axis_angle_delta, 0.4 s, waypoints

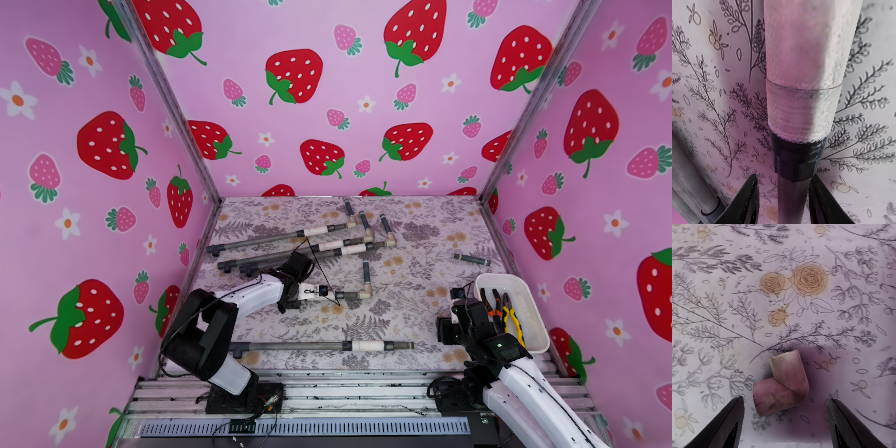R 181 -277 47, 57 1 -82, 1 -100 -1, 63. L 293 208 26, 36 12 -93, -93 -2 -36, 35. Camera -133 45 894, 64 1 -77, -1 -100 -2

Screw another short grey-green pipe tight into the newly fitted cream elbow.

right position: 0.0 0.0 0.0; rotation: -0.09 0.05 1.00 0.1; gripper: 6.4
left position: -1.4 0.5 -1.2; rotation: 0.28 0.94 -0.18 2.6; gripper: 3.6
